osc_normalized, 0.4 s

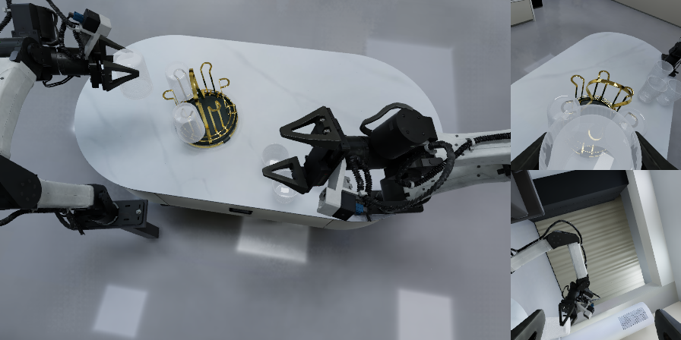R -16 -65 433, -9 95 29, 26 -26 93, 94. L 293 253 290, 25 -88 -41, -93 -34 15, 68. Camera -196 -29 854, 35 0 -94, -4 -100 -2

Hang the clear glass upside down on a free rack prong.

[-0.019, -0.008, 0.000, -0.006, 0.021, 0.022, -1.00, -0.006, 0.025, -0.056, -0.005, -0.124, -0.050, -0.31]
